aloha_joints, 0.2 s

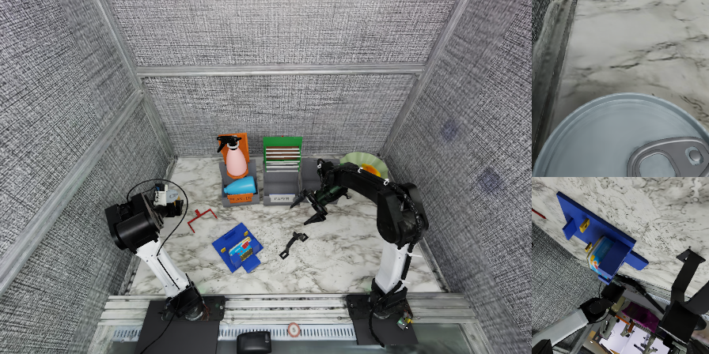R joints 18 111 82 -66 -54 45, 286 -64 137, -28 76 -59, -58 -62 -52, 78. L joints 36 116 49 29 32 21, 424 498 31, 85 -5 -52, -5 -100 2, 93. Camera -156 56 856, 66 1 -75, -1 -100 -2
[0.626, 2.018, 0.854, 0.513, 0.563, 0.368, 1.00, 0.318, 1.930, 1.438, -1.146, -0.947, 0.794, 0.83]

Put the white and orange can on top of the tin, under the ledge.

[0.613, 2.019, 0.863, 0.533, 0.545, 0.367, 1.00, 0.318, 1.930, 1.438, -1.146, -0.947, 0.794, 0.84]
